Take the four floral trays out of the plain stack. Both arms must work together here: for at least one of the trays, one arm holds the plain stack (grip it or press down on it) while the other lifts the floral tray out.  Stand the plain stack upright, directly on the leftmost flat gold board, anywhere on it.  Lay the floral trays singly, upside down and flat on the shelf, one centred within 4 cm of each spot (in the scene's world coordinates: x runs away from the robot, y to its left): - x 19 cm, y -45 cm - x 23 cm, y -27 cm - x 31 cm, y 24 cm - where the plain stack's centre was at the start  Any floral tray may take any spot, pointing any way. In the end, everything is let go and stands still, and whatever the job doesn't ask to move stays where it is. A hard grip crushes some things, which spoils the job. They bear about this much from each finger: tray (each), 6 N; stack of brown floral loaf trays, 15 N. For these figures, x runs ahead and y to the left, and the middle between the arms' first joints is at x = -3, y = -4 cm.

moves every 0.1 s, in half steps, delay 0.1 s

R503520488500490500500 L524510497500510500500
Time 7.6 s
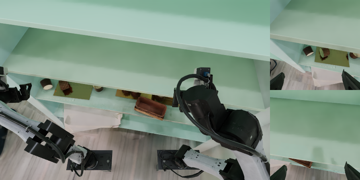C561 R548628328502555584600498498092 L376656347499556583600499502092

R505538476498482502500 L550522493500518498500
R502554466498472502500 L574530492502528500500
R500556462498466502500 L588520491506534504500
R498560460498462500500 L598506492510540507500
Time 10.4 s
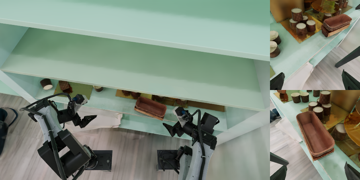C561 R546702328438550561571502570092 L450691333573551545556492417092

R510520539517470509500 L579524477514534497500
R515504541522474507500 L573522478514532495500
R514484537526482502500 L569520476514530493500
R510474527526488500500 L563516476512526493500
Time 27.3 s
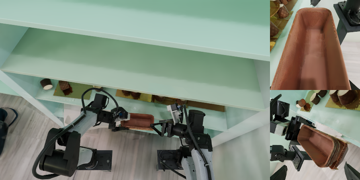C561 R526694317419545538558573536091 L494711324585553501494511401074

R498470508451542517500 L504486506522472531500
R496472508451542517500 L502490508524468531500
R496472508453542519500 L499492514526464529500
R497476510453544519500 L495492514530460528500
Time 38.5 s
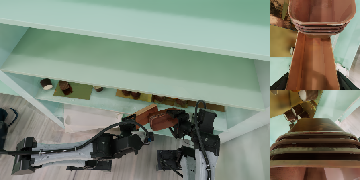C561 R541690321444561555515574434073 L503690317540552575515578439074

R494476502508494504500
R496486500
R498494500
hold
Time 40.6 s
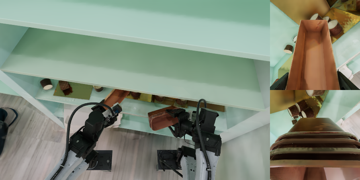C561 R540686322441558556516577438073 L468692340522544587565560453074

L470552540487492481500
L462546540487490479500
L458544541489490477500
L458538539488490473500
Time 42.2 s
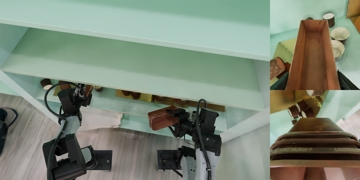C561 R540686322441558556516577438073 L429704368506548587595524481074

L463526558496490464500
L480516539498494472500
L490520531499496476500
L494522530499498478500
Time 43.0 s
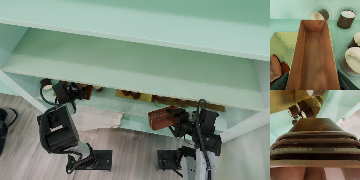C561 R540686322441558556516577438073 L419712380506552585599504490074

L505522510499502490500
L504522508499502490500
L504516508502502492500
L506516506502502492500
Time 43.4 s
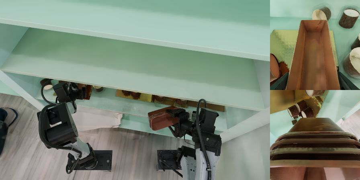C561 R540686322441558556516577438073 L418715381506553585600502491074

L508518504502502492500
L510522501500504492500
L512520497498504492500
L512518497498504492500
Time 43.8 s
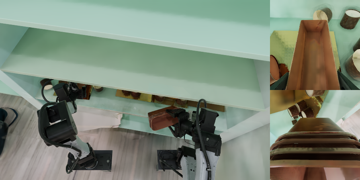C561 R540686322441558556516577438073 L418716382506551586600502492074

L512514497500504492500
L512514497500504492500
L512514497498504492500
L512516495498502492500
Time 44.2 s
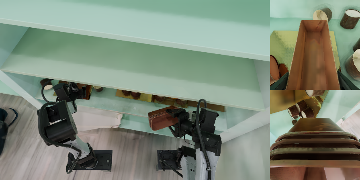C561 R540686322441558556516577438073 L418716382507551586600502491074

L510512497498502494500
L508510496
L508508496
L506506496
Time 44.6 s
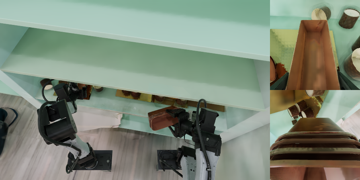C561 R540686322441558556516577438073 L419717382508551585600500490074

L504506496
L504506498
L502504498
hold
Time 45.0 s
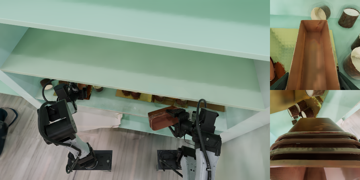C561 R540686322441558556516577438073 L419718381509552585600499490074

hold
hold
hold
L500500500500500500518
L500500500500500500518
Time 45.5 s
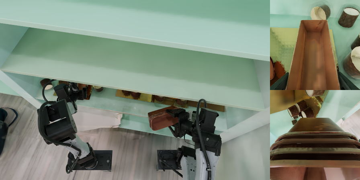C561 R540686322441558556516577438073 L419718381509552585600499490077

L500500500500500500511
hold
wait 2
L499492486504500500500
L496484470508500500500
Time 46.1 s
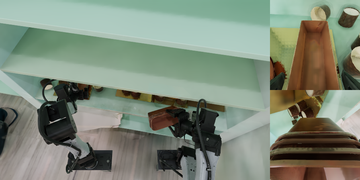C561 R540686322441558556516577438073 L419718381509552585600499490091

L493470446512502499500
L486446437520502501500
R487484489506496500500 L500432434524506497500
R477470477514490501500 L518434433520510493500
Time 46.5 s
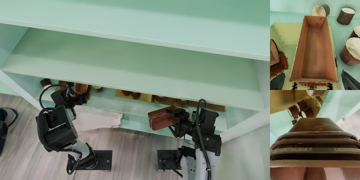C561 R540686322441558556516577438073 L418716372509548587600496492091

R479470477514492501500 L521452455514512495500
R470458472520486505500 L538456462509514487500
R458446462522480507500 L554462459505518480500
R456442461525476509500 L555462457505516480500
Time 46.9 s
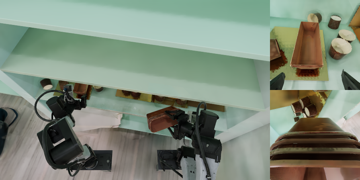C561 R537682318439554558519581444073 L422710363516543589599490487091

R456436461525476509500 L560454460507518476500
R458436462525474511500 L566458460504518472500
R460436462525474511500 L562460462502516472500
R462430470527474510500 L566458462502518470500
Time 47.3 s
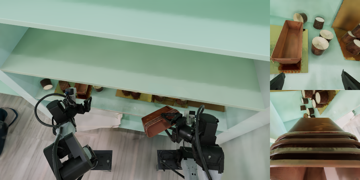C561 R531673313431545557522587457073 L432705356529540587595478479091

R460426470529472510500 L572458462502520468500
R464432474527474508500 L568462466502518470500
R467432480525476509500 L572460466500518468500
R467428490526478506500 L578460461498520464500
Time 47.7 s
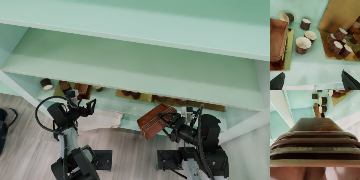C561 R525662310422534553523594474073 L441699351540535585589464472091

R472436494524482507500 L568462466498518468500
R475442514522484505500 L568460464496520466500
R474444530524488503500 L572458462494522464500
R474448530522488501500 L564460464496520468500
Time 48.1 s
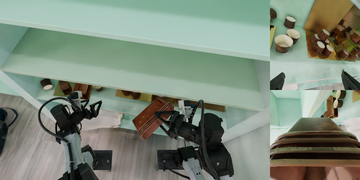C561 R521651311415523548522597492073 L451694345553528580579450465091

R469448546528486500500 L570450458494522464500
R464440568538488502500 L575446449489524459500
R463450576538488500500 L573440448490526461500
R464466570530490498500 L565444448486524461500
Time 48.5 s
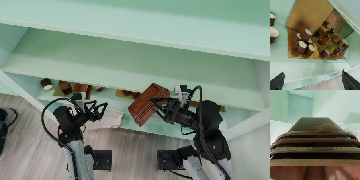C561 R516640321412513546519598510073 L461685339565519574566439457091

R468470562528490498500 L555448453486522465500
R471470550528490498500 L553440451486524467500
R474474540526490498500 L553436449484524467500
R480478527522490499500 L547436453486522471500
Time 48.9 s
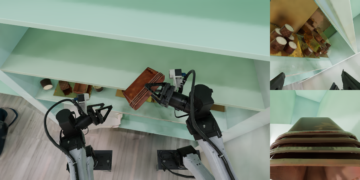C561 R511636335411507546519596522073 L470678332576510565550426454091

R484480507516492499500 L545426453488524471500
R490484493512494499500 L543418453488524469500
R493486486510494499500 L539426456486522473500
R493484484512494499500 L541430455478524471500
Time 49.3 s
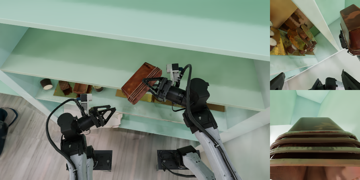C561 R510637339411507545520595525073 L477668326584501554533419451091

R493484486512494499500 L544424457480526469500
R493484486510494501500 L536430464484520475500
R495486486508496502500 L536434468476520471500
R497490488506496500500 L536432472478520471500
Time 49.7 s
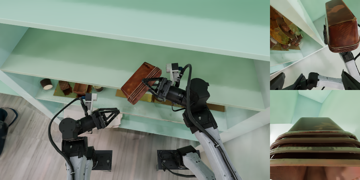C561 R509635338410505544519594528073 L484660319591494541515413453091

R498494492 L529436480482514475500
L524446495478510475500
L522444499485506477500
L520446499487506479500
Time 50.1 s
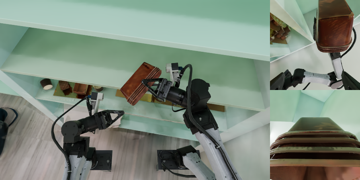C561 R509634337410504543519593531073 L490654315595486529499408460091

L516448501491502481500
L510452503495500484500
L508454504497498486500
L506456504497498488500
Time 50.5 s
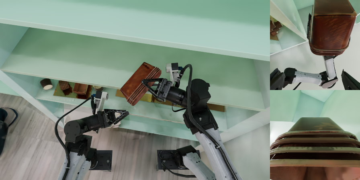C561 R509634337410504543519593531073 L494651314595482525491406467091

L508454502499500488500
L508454500501500486500
L508454500501500486500
L504460502501498490500
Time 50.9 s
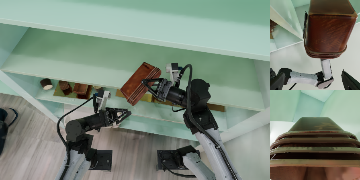C561 R509634337410504543519593531073 L496648313595478523486406469091

L500466504502496492500
L496466504504496494500
L496466502506496494500
L496468500504496494500
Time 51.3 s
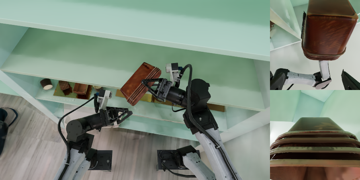C561 R509634337410504543519593531073 L496648314595477522484406471091

L496470500506496496500
L496476500506496496500
L498486500
L498492500
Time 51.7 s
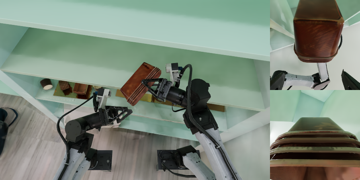C561 R509634337410504543519593531073 L496645314594475523483406469091

L500494498
L500496498
hold
hold
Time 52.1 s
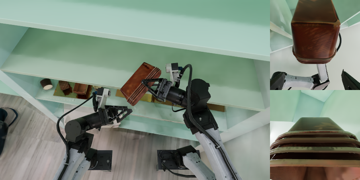C561 R509634337410504543519593531073 L496644314594474524482407469091

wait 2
R494504496498498500500
R490508493496496498500
R481514485494496496500
R477516481496496496500
R477514479
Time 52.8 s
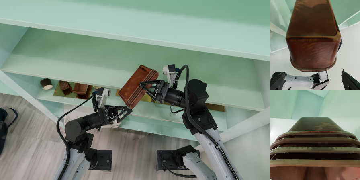C561 R506636334408507538519594529073 L496644314594474524482407469091

R479514481
R481522483
R481530489498508498500
R490528499496508498500
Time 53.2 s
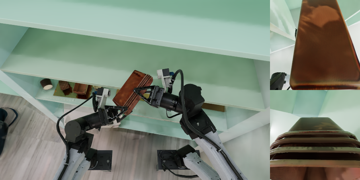C561 R501636329406506535518593531073 L496644314594474524482407468091

R492524502496510498500
R494522502496508498500
R492522500496508500500
R494524502496508500500
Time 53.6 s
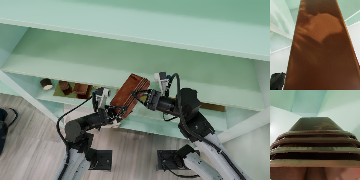C561 R498638326407507535519593531073 L496644314594474524482407468091

R494524502496508500500
R494522502496508498500
R494520502496508498500
R498518506496508500500
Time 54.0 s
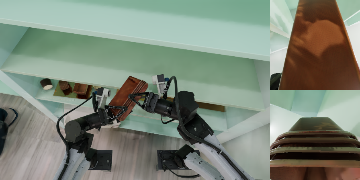C561 R497639324407507535519593531072 L496644314594474524482407468091

R503520510496508500500
R503518510496506500500
R503516510496506498500
R502514508496506500500
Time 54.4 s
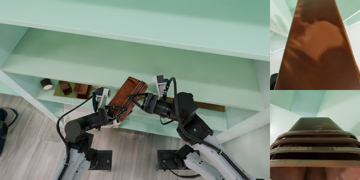C561 R496639324407507536519593531072 L496644314594474523482407468091

R502514508496504500500
R502514508
R500508506
R502504504
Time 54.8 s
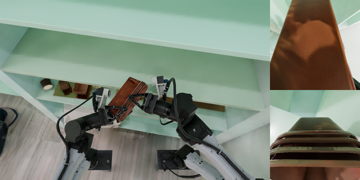C561 R496641325407508537519594529072 L496644314594474523482407468091

R502502504
hold
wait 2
L500500500498500500478
L500500500498500500478
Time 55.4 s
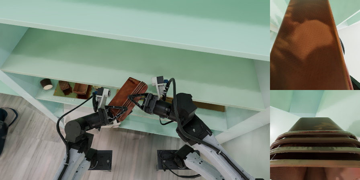C561 R496641325408508537519594529072 L496644314594474523482407468086

L500500500500500500489
hold
hold
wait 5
R500502500500502498520
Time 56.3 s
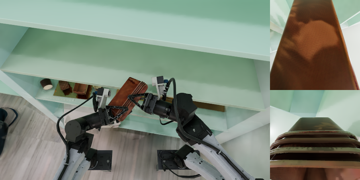C561 R496641325407507537519594529072 L496644314594475524482406469072

R500500500500502498520
R500500500500502500511
hold
R498498498
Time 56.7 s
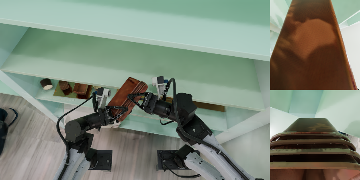C561 R497642325408508538520594528091 L496644314594474523482407469072

R498498498
R509498489
R519500481
R532500468
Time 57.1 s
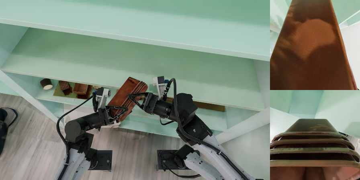C561 R497641325408508539520594529091 L496644314594474523482407469072

R542504463
R554498459500504500500
R559490450502506504500
R548488457504504504500
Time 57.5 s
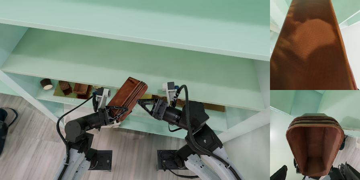C561 R506640319410507543521594528091 L496644314594474523482407469072

R550486459502506506500
R553488457500508504500
R555480453502508506500
R553468447504506508500 L504512492506500506500
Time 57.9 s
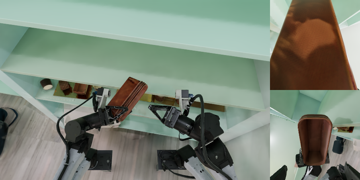C561 R517640314415505552522594527091 L496644314594474523482407469072

R553460441507504510500 L507524484513502511500
R524462440506494508500 L514540471527504518500
R484474431502472504500 L518554465540506526500
R460484434500460502500 L522568463548506529500
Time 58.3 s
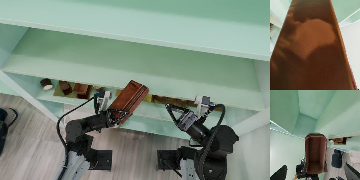C561 R529637313426501567524594525091 L497647311596479521487407466072

R471486452502470502500 L522574465552508531500
R480486465502480502500 L522580471556508533500
R484488473502486500500 L523584479556506533500
R487492479500490500500 L525582484558506533500
